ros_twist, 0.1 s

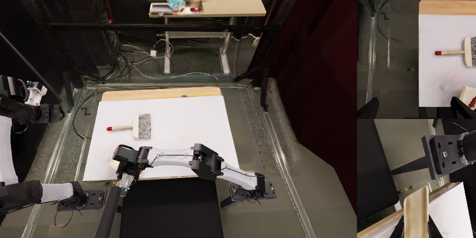R 73 217 51, -28 58 -76, 26 81 52, 26. L 277 446 318, 45 0 -89, 1 -100 1, 94. Camera -131 -48 920, 52 -2 -85, -5 -100 -1

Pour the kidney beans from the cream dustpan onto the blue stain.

right_twist: {linear: {x: -0.007, y: 0.000, z: 0.001}, angular: {x: 0.02, y: 0.03, z: 0.04}}
right_gripper: {position: 0.016}
left_twist: {linear: {x: 0.000, y: 0.000, z: 0.000}, angular: {x: 0.00, y: 0.00, z: 0.00}}
left_gripper: {position: 0.094}
